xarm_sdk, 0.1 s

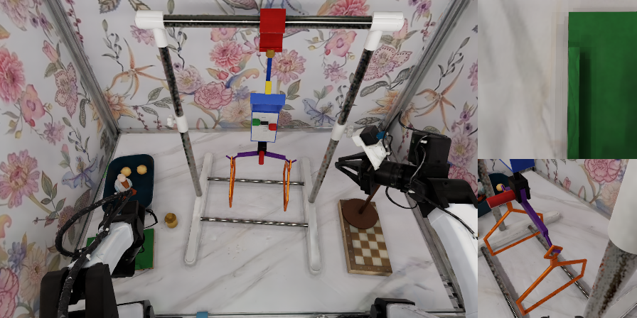R 312 -199 327, 59 71 -39, 77 -64 -1, 16. L 155 411 53, -10 49 -87, 98 17 -2, 35. Camera -129 59 887, 64 0 -77, -1 -100 0
right.set_servo_cartesian([312.2, -199.2, 326.7, -178.0, -67.0, 48.3])
right.set_gripper_position(146)
left.set_servo_cartesian([154.6, 410.6, 53.0, -178.7, -29.8, 99.2])
left.set_gripper_position(308)

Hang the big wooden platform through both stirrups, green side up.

right.set_servo_cartesian([312.2, -199.2, 326.7, -177.9, -66.9, 48.2])
right.set_gripper_position(141)
left.set_servo_cartesian([163.0, 413.7, 41.1, -179.5, -29.6, 98.1])
left.set_gripper_position(302)
